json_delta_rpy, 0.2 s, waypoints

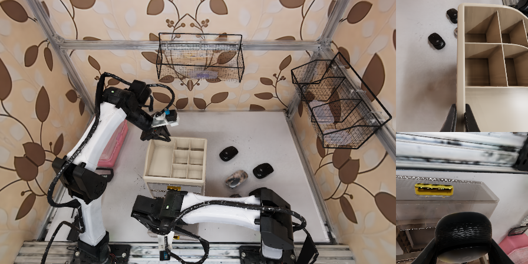R 88 70 125, 19 24 -95, -10 97 22, 59. L 334 64 278, -5 -63 -77, -100 7 0, 9. Camera -129 -58 883, 63 1 -78, 1 -100 -1

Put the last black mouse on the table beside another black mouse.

{"right": {"position": {"x": 1.0, "y": 4.5, "z": 3.3}, "rotation": {"roll": 1.5, "pitch": 0.0, "yaw": -0.2}, "grip": 0.58}, "left": {"grip": 0.03}}
